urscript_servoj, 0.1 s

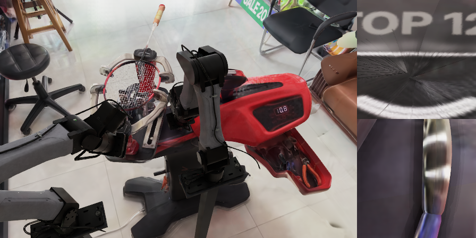R joints 1 111 27 23 1 0, 315 -222 840, 48 0 -87, 0 -100 0, 15. L joints -60 60 39 -42 -14 -27, 161 42 1023, 43 -24 -87, -50 -87 -1, 63. Camera -367 23 1752, 59 -22 -77, -35 -94 0
servoj([0.0162, 1.9306, 0.4708, 0.4078, 0.0185, 0.0026]) # right
rq_move(215) # right
servoj([-1.0521, 1.0526, 0.6789, -0.7400, -0.2495, -0.4728]) # left
rq_move(80) # left

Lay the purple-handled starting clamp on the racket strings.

servoj([-0.0255, 1.8719, 0.4058, 0.4164, -0.0081, -0.0340]) # right
rq_move(255) # right
rq_move(82) # left
